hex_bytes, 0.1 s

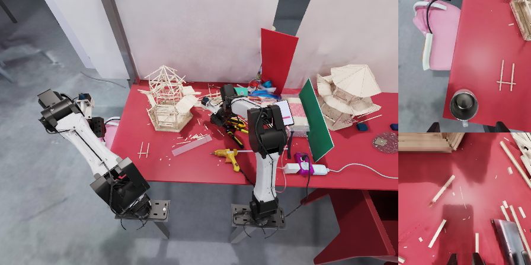R 73 807 631, -40 87 30, 56 -3 83, 15. L -370 609 426, -6 88 47, 99 1 12, 49. Camera 849, 0 82 57, 100 0 0

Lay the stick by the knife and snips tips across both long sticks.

7FA7F77FE80580180FD5B80080080080080080077A
